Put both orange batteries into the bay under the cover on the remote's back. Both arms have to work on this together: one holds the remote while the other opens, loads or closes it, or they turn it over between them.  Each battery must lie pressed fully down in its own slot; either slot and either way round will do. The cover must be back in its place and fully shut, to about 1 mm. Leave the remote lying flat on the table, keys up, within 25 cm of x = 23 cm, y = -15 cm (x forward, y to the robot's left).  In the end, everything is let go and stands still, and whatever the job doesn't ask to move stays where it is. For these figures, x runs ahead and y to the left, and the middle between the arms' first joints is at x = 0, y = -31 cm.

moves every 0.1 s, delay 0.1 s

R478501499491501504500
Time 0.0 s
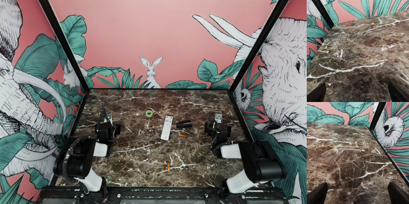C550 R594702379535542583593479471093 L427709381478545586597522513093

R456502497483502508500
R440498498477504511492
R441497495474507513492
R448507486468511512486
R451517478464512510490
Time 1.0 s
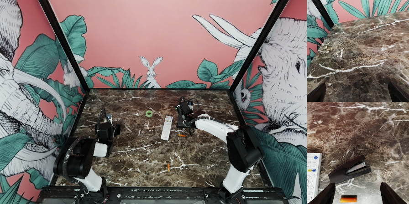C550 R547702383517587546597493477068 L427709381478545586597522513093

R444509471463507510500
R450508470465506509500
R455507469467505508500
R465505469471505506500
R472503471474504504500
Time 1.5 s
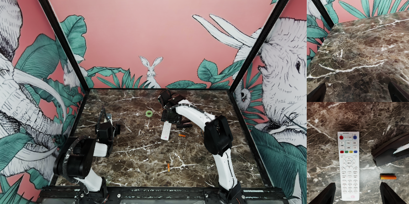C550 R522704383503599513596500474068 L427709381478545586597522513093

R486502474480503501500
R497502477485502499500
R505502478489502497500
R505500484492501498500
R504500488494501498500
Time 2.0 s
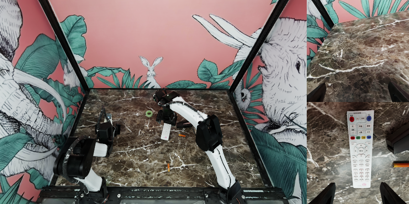C550 R516705379499600498596501471068 L427709381478545586597522513093

R503500489495501498500
R503500492496501498500
R501500495
R500501497
R500501498
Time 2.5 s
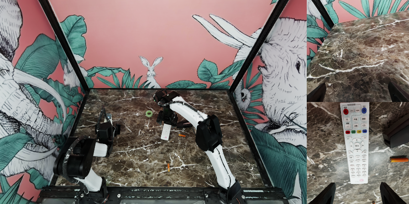C550 R517705377500600494595498470068 L427709381478545586597522513093

hold
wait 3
R501508503500498500500
R501516505500497500500
R502523507500495500500
R503528508500494500500
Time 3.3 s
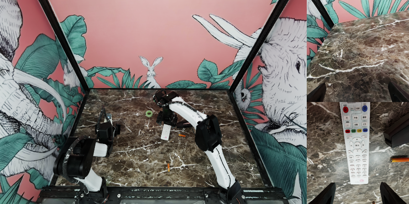C550 R517707377501600493596497471068 L427709381478545586597522513093

R503533507501495500500
R501536506501496501500
R501537506502497501500
R500536508502498502500
R500524508503498502500
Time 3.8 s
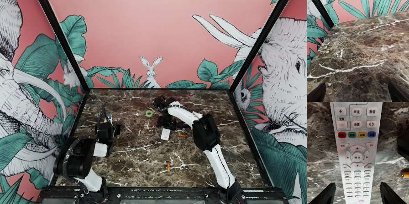C550 R517718376502600491597496474068 L427709381478545586597522513093

R500513508503499502500
R500505507503499502500
R501502506
R502502505
R503502504
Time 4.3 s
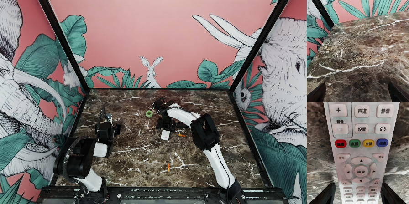C550 R516723377501600493597497475068 L427709381478545586597522513093

R504502502
R504502501
R504501501500500499460
R504501501500500499460
R504501501500500498460
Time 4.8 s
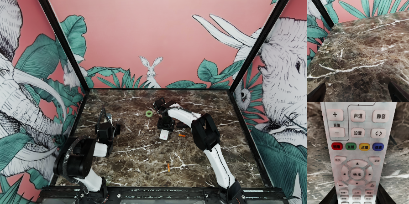C550 R516724378499600494597499476049 L427709381478545586597522513093

R503501500499500498460
R503501500499500498460
R503501500
R503485500
R503469500
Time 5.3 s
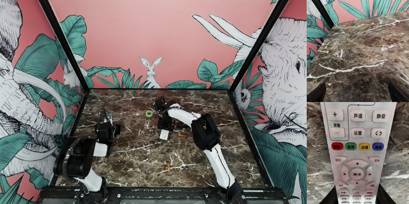C550 R517724378500600494597499476049 L427709381478545586597522513093

R501459500
R497453500
R497460497509490499490
R498468493516480497490
R498470492523472495490 L513495493495502489500
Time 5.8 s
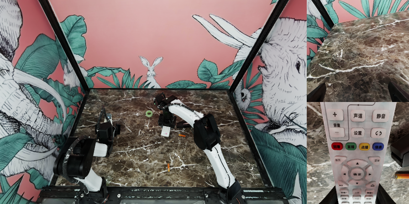C550 R519716378505600494597494478049 L427709381478545586597522513093

R490463499530467497490 L527489485491504478500
R483458508534465500490 L538482480488506468500
R483459513536465500490 L545480479486507463500
R484461515536465500490 L547491474480508461500
R483462515536465500490 L549499468476509460500
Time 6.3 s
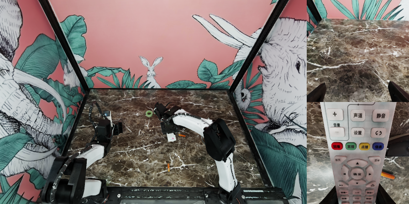C550 R522711370512597520597484516049 L437700377497554584600495507093

R481460515536465500490 L550498466476509460494
R479456516537465501490 L550493466477509460494
R477454516538464502490 L551487468479509459495
R476452515538464503490 L552483469480509459500
R475450515538464503490 L552479470481509459500
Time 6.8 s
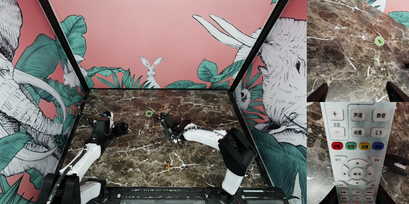C550 R524708367504586551580467550049 L454697366532566568587451506086

R473447515538464503490 L552475470482509459500
R471444514539463504490 L552472471483509458500
R471443512539462505490 L552469471483509458500
R470442509538461506490 L551470471483510458500
R472439508538461506490 L550471470484510458500
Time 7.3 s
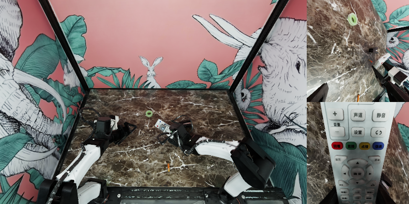C550 R524706364482569570549445567049 L471690356567555551556418515086

R471437507539461507490 L549471471484510458500
R471435504539459507490 L548467473485509458500
R471435501540459507490 L543464478488508461500
R472433497540458506490 L538463481490507464500
R472433494541457506490 L524468490495505474500
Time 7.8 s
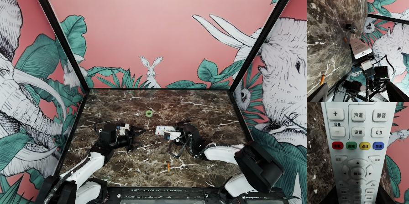C550 R524702364455552573517425564049 L489685345590527535515407532086

R474433491541456505490 L513472495499503483500
R475440491534466507490 L505476499503502490500
R477450489525475507490 L503484498503502494500
R479458490518483508490 L503490497502502496500
R483464492514488508490 L502494497502502498500
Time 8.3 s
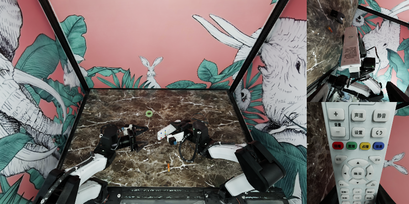C550 R522695363431535564497411545049 L493678344594512533500407536086

R486465495512491508490 L502496497
R487467497511493508490 L501499497
R489469498510495508490 L501500498
R492472500509497507490
R495477501507498505490
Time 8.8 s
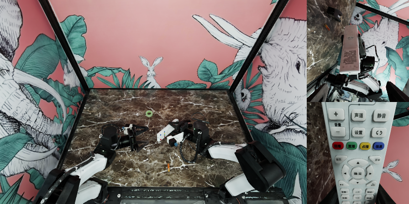C550 R520691361426529560496408539049 L494677344594511532499406535086

R497484501504499504490
R498492501
R499497502
R500499502
R500500502
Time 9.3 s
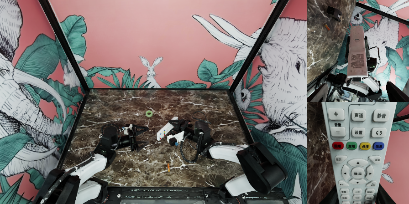C550 R519686361423522560499406534049 L494677344594510531499406535086

R500500502
hold
R500502501
R500503501
R500503501
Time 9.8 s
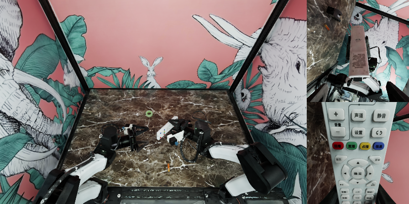C550 R518685362423522560500406534049 L494677344594510531499406534086

R501503501
R500503500
R501503500
R501503500
R501503500 L511500503500501500495
R501503500 L521500506500501500495
R500503500 L530499511500501500494
R500502500 L531493518
R500502500 L528486521504497498500
L524486521505496497500
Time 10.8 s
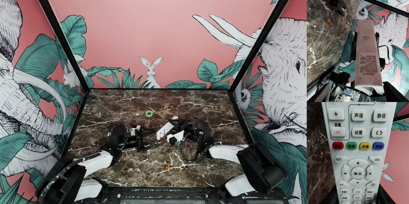C550 R519686362424522560500406535049 L503681343596514525504407537079

L519488519504496497500
L517490517503496497500
L511489515502496497500
L507488513502497497500
L503489511502497497500
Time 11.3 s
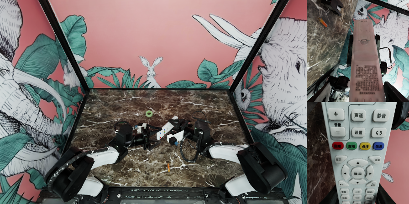C550 R519686362424522561500406535049 L510680346596514526504406535079

L502490510502497498500
L502491509501497498500
L502491509501498498500
L502492507
L501495505
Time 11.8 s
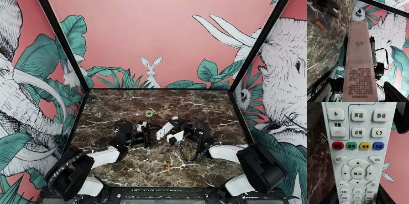C550 R518686362424523561500406535049 L510678347595512528502406534079

L500498502500499499460
L500500501500499499460
L499500501500500500460
L499499501501500500460
L499499501501500500460
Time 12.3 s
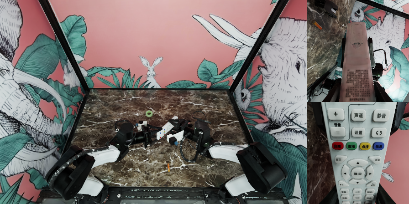C550 R519686362424522561500406535049 L511678348595511528501406534048

L500499500501500500460
hold
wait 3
R500501500500500499532
R500501500500500499532
R500501500500500499527
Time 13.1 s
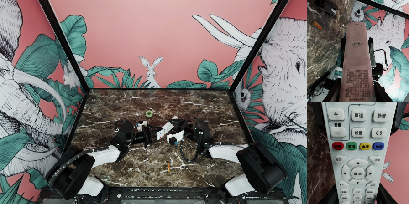C550 R518686362424522561500406535065 L511678348595511528501406534048

hold
hold
hold
R516496489
R531492479
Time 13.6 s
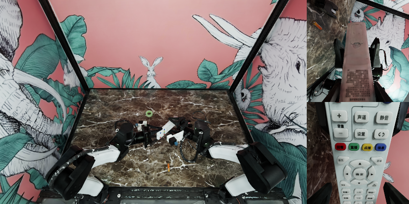C550 R518686362424523561499406535079 L511678348595512528501406534048

R538490472
R537494472
R518508481486505502500 L497507499509502507490
R504519489473512504500 L494514499519505515490
R497525496463520507500 L491521499526507522490
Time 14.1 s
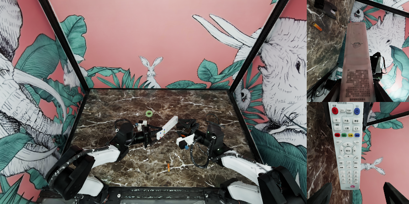C550 R529679354425521563503406534079 L511679348595513528504404529048

R497523502459525508500 L489524499529508525490
R500515508459530509505 L489524497531510527490
R503513510459532509505 L489526495532511528490
R504516509458533509505 L487527496532510529490
R504522507456533508500 L486528498532509529490
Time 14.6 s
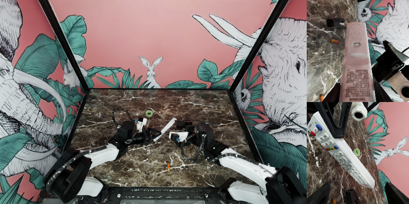C550 R524682354438544565523431568084 L508687348592530527533406492048

R504525504456533508500 L486528499532509529490
R503523502457533508500 L486527499532509529490
R502522500457533508500 L486526499533509529490
R501520499457532508500 L487526497533510529490
R501520497457532508500 L486528496532510530490
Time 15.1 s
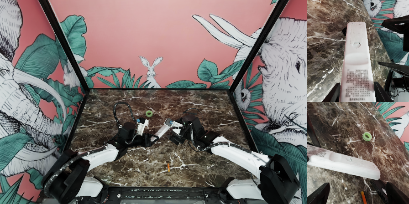C550 R520686358454569556555473579086 L503696349582546534557433453048

R501520495457531507500 L484532495531509530490
R504517493468523505500 L483534495531509530490
R505513491479515503500 L484533496531508529490
R506510489488508501500 L487533499527507524490
R505506493493505501500 L490536501522505519490
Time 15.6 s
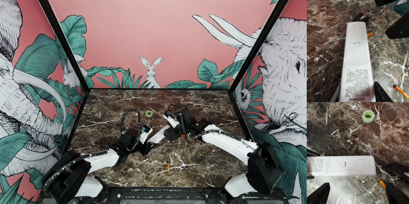C550 R519690359463584539576503565086 L498707347569557544565478427048

R503503496495503501500 L493536502514503512490
R502503498496502501500 L496531502509501506490
R497512502 L499517503507500501490
R493521508 L501509502505500498490
R489529512 L501505500504500498490
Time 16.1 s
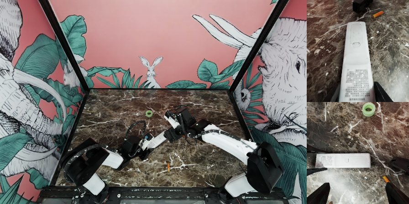C550 R519692358464586536578507563086 L496721348562560550564498423048

R487532515 L500507498
R486532515 L499510496
R486532514503500502500 L499511495
R486530513503500502500 L498512495
R487528513503500501500 L498512494
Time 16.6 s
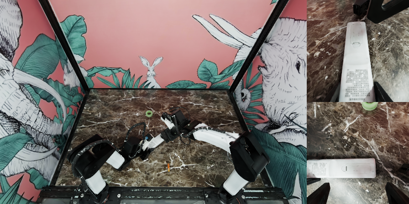C550 R515704363465587534578508561086 L496722349563557552563499423048

R490518509503500501500 L498511494
R494510505503499501500 L497510493
R496502503503499501500 L496510492497500501490
R497501502503499501500 L496509492496500502490
R498502500 L496509492496500502490
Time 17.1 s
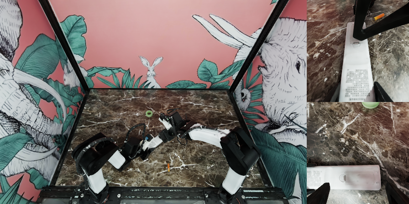C550 R513710366464587535579508561086 L497723350564556553563500423048

R499503500 L497509493496500502490
R500504499 L496509493496500502490
R500503498 L496509494496500502490
R500502499 L497508494496500502490
L497508495496500502490
